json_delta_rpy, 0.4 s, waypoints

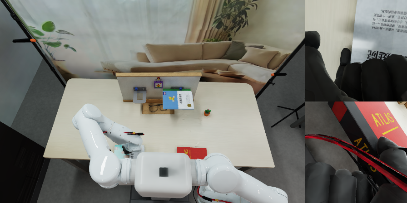R 123 -209 13, 96 26 -2, 2 1 100, 27, tips -7 -134 192, -5 -167 189, -20 -127 109, -5 -129 101, 11 -124 92. L 286 186 33, 71 -29 -64, -48 47 -74, 39, tips -30 112 191, -30 159 187, -34 122 110, -15 126 104, -3 128 97. Camera -146 24 1277, 52 2 -85, 1 -100 -2

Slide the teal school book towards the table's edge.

{"right": {"position": {"x": -0.1, "y": -0.1, "z": -0.1}, "grip": 0.12, "thumb": {"thumb_x": -0.2, "thumb_y": 0.1, "thumb_z": 0.1}, "index": {"index_x": -0.1, "index_y": -0.2, "index_z": 0.1}}, "left": {"position": {"x": -5.9, "y": 0.8, "z": -0.6}, "rotation": {"roll": 0.3, "pitch": 0.3, "yaw": 0.0}, "grip": 0.45, "thumb": {"thumb_x": 0.2, "thumb_y": 0.2, "thumb_z": -0.1}, "index": {"index_x": 0.0, "index_y": -0.1, "index_z": 0.0}, "little": {"little_x": 0.0, "little_y": 0.0, "little_z": 0.1}}}
